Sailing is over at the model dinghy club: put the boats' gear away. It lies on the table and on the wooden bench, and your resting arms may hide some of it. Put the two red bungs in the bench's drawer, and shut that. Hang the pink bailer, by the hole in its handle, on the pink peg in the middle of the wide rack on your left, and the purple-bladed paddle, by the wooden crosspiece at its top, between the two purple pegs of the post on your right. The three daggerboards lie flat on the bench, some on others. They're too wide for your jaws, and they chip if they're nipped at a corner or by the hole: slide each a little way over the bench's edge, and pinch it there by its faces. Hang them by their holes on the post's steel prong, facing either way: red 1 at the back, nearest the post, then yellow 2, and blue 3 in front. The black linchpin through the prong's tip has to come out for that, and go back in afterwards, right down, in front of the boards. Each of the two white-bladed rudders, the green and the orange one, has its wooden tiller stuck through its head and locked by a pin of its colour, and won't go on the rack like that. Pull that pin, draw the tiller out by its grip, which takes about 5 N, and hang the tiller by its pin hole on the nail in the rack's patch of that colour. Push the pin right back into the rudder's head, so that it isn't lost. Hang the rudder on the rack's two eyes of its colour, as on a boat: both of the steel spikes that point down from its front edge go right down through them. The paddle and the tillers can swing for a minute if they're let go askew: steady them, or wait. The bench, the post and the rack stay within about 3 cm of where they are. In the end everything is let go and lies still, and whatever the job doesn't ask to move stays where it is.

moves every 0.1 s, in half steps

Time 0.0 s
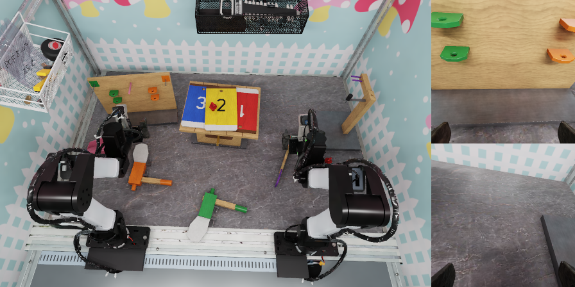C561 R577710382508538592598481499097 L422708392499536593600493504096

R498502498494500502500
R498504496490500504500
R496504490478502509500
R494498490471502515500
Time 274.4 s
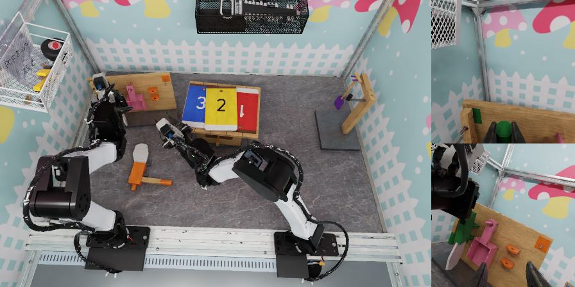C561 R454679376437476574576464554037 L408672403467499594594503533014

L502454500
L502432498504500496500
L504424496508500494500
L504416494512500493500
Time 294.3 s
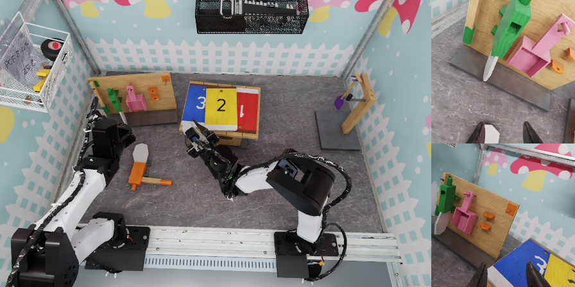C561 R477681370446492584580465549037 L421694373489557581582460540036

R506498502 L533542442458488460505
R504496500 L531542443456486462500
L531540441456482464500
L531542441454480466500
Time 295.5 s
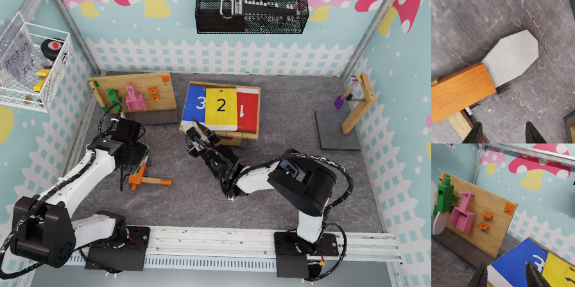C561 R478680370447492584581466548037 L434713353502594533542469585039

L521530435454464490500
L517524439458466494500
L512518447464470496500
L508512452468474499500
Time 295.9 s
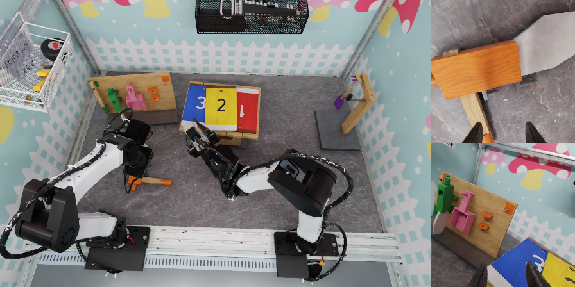C561 R478680370447492584581466548037 L438718348502598518528482594039

L506508458472478499500
L506506460474482501500
L504506462474484501500
L502504464476486503500
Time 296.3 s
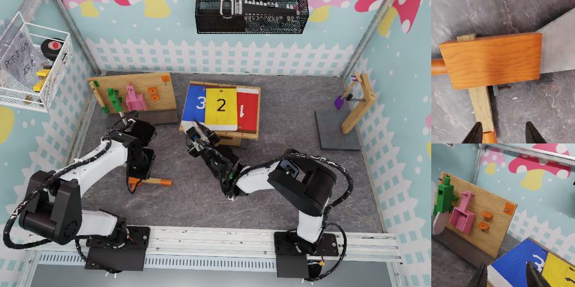C561 R478680370447492584581466548037 L440721346502599510519490598039

L500502464478488503500
L500500464478488503500
L500498466480492503500
L497496470482494503500
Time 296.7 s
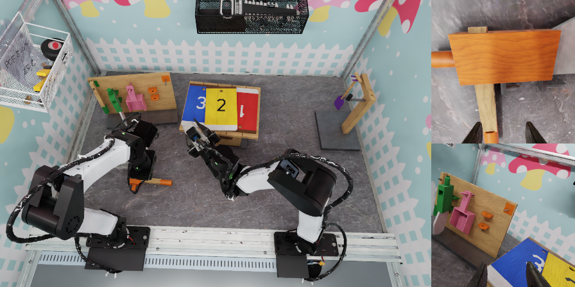C561 R478680370447492584581466548037 L441722344502600506514494599039

L495494472484498503500
L495492474486498505500
L493492474486500505500
L493492474486500505500
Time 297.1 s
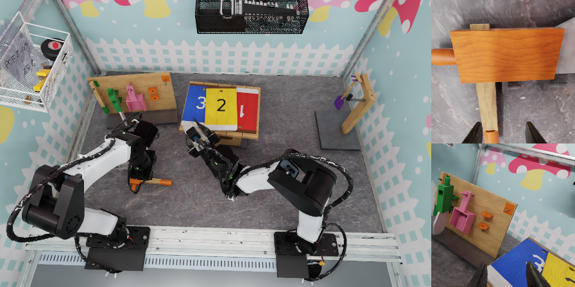C561 R478680370447492584581466548037 L441722344503600505513494599039

L493492474486500505500
L493492474486500505500
L493492474486500505500
L493494474486500505500
L493494474486500505500
L493494476488500505500
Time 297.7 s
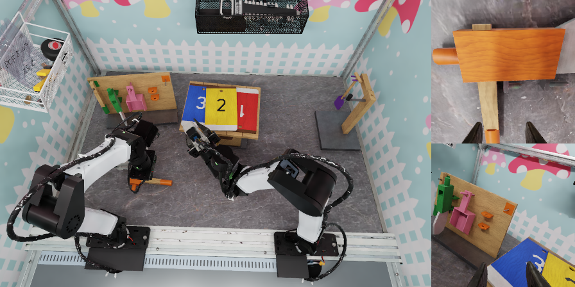C561 R478680370447492584581466548037 L441722344502600504513495599039

L493496476488500505500
L493496478490500502500
L493496478490500502500
L493496478490500502500
L493496478490500504500
L493496478490500504500
L493496478490500504500
L493496478490500504500
L491496478490500504500
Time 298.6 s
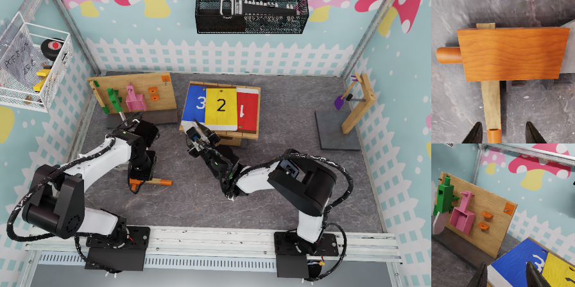C561 R478680370447492584581466548037 L441722343502600503513497599039

L493496482490500502500
L493496484492500502500
L493496486492500502500
L493496486492500502500
L493496486492500502500
L493496486492500502500
L493496486492500502500
L493496486492500502500
L495498486494502502500
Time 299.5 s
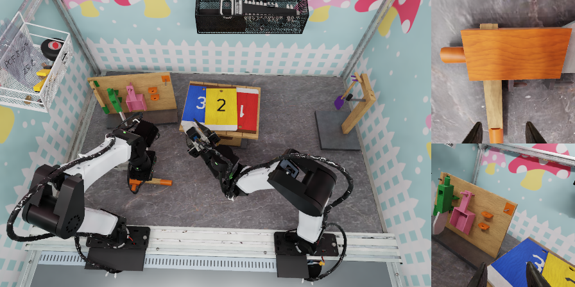C561 R478680370447492584581466548037 L441721343502600502513497599039

L495498486494502502500
L495498486494500502500
L495498488494500502500
L495498488
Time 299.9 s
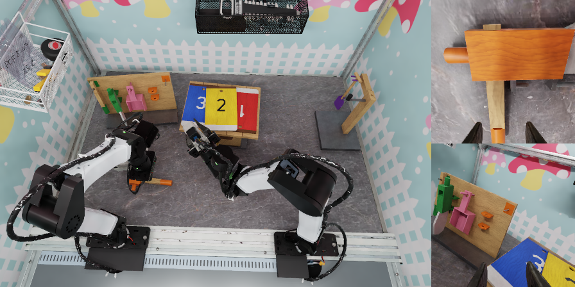C561 R478680370447492584581466548037 L441721342501600502513498599039

L496498490
L496498492
L496498492
L496498492
L496504490
L496510490
L496522490
L495532488494502500500
L495530488
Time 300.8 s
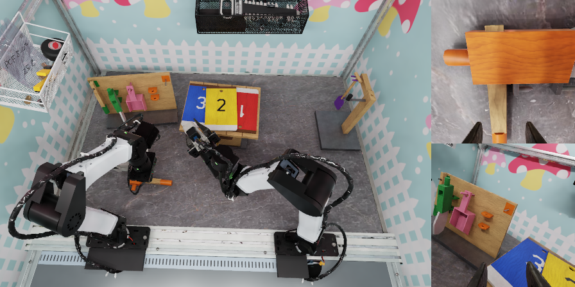C561 R478680370447492584581466548037 L440723342501600500513500599039

L495532488
L498530492
L498530492
L498526492
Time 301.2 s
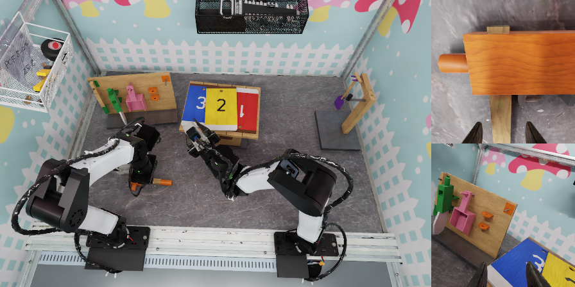C561 R478680370447492584581466548037 L440727341501600499513501599039

L498524494
L498524492
L498526492
L496522492
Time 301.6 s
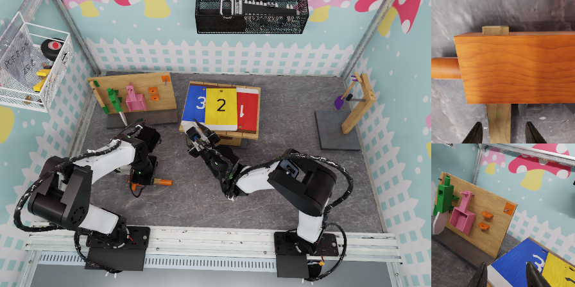C561 R478680370447492584581466548037 L440729341501600499513501599039

L498520492
L496516490
L496512490
L495510488
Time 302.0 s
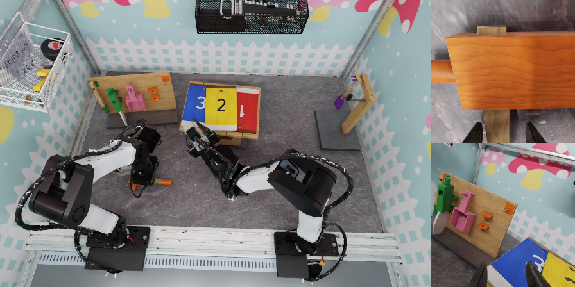C561 R478680370447492584581466548037 L441730342501600500513500599039

L496510490
L495510488
L495510488
L495508488
L495508488
L495508488
L495508488
L495510488
L495508488
L496506492
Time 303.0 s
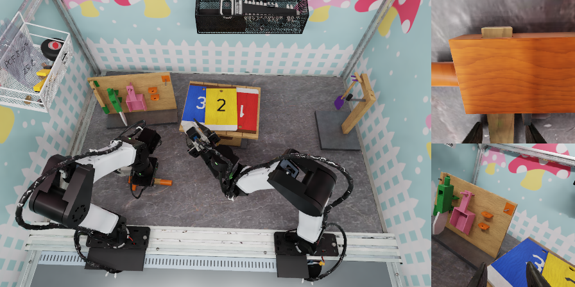C561 R478680370447492584581466548037 L440731341501600499514501599039

L498504496
L498504496
L498504496
L498504496
L498504496
L498502496
hold
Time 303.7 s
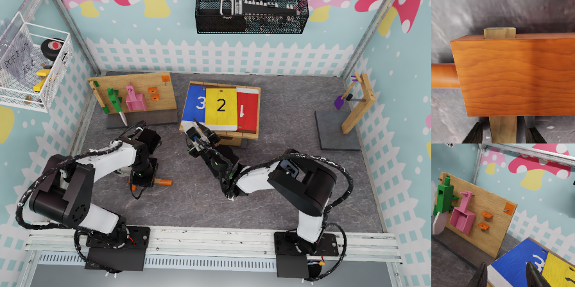C561 R478680370447492584581466548037 L440731340501600498514501599039

hold
hold
L498500500500500500460
L498500500500500500460
L498500500500500500481
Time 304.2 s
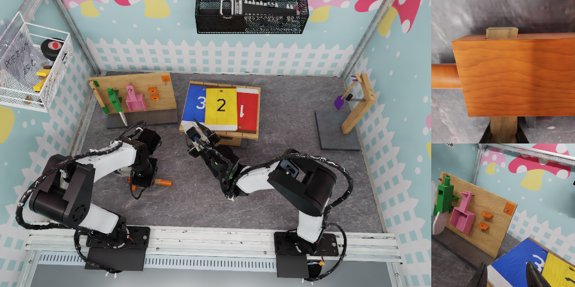C561 R478680370447492584581466548037 L440732340501600498515501599017

L498500500500498500483
L498500500500498500483
L500500500500498500483
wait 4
R498502494502498496500 L500492500
R498506490504496490500 L500484500
R495512476511490479500 L504462504500500500490
R492516466517486469500 L508442508498502498490
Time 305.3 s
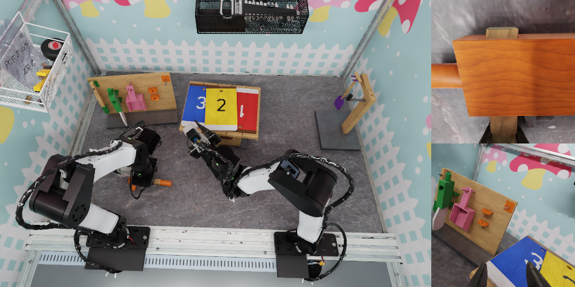C561 R479682369446494584578461548037 L440730340501600497515503599017

R488518458520482463500 L517418517496504494490
R486514455524480463500 L525404523496506492490
R482508459521482469500 L521416517496506494490
R480508453523480469500 L523420513490508494490
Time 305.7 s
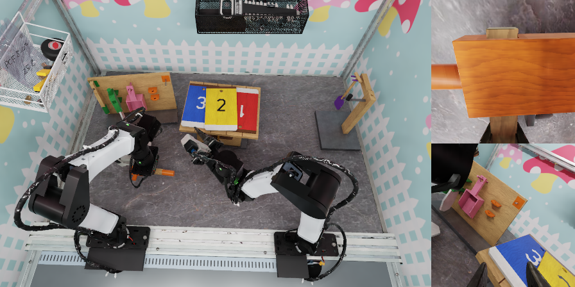C561 R479686364440498580567444549037 L444718345505600497516502599018

R480508451527478467500 L524422507484510493490
R482508457523480473500 L522434507486510495490
R482510455525478471500 L518446503490510494490
R480508449529476469500 L514458495488508497490
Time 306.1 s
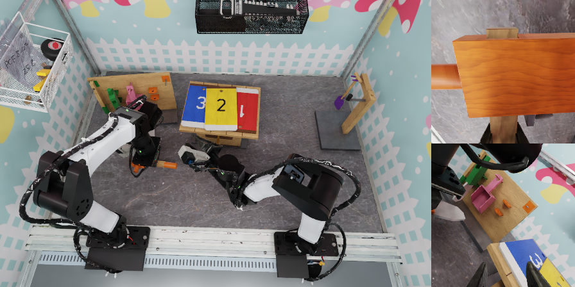C561 R478689359433501574553430548037 L447710348508599492519506598018

R479512441532474464500 L508468494490506498490
R479512437536472462500 L506476496494504498490
R479512439538470464500 L504484494
R481512439540470464500 L502486496
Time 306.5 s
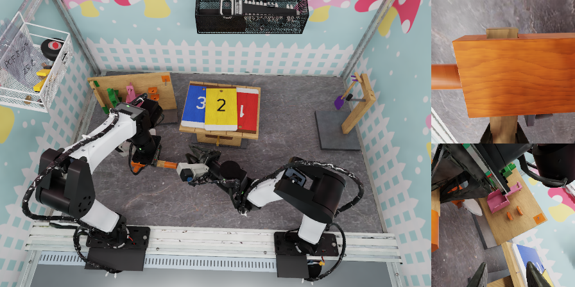C561 R477693351426506566532415543037 L448708347508599488521510597018

R479512439541468466500 L502486500
R479510437541468466500 L504486502
R475514441543468468500 L504486502
R474518447543468470500 L502486502
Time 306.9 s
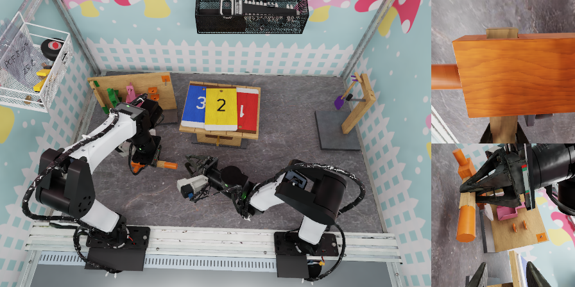C561 R475696344418509557511405530037 L448708347508599488521510597018

R478516461533474478500 L502486502
R477524475525478483500 L502486502
R475532483519480485500 L502486502
R473536489517482485500 L502486502
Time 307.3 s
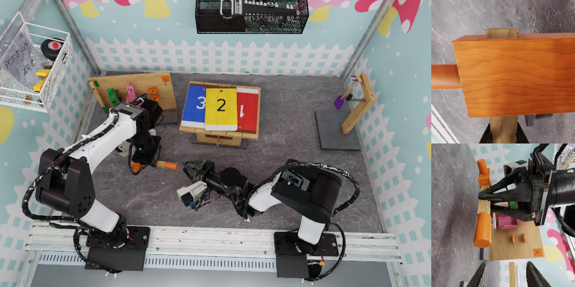C561 R473699341414511550499402520037 L448708347508599488521510597018

R476526493516486489500 L504488504
R474514495516486495500 L504490504
R478504499512490499500 L502494502
R480504501510490500500
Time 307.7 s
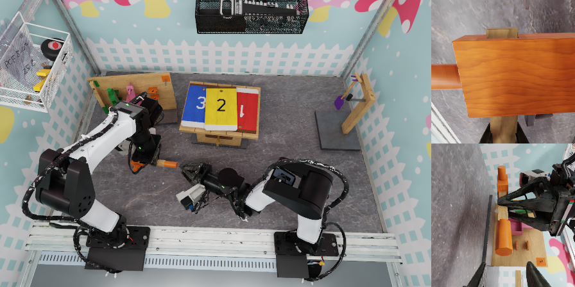C561 R471702340413513547493401515037 L448707347509599488521510597018

R480504503510492500500
R478508505510492498500
R480510503508492498500
R484506501506494500500
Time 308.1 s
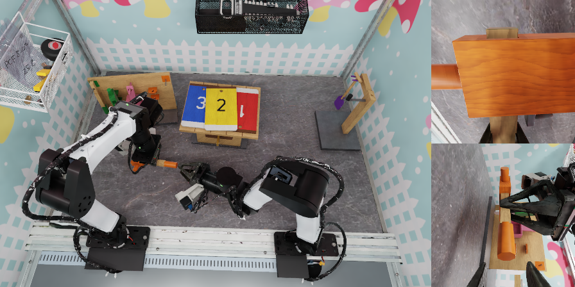C561 R470703341412513546492401512037 L448707347509599488521510597018

R488504501504494502500
R488502499
R488502501
R488502499
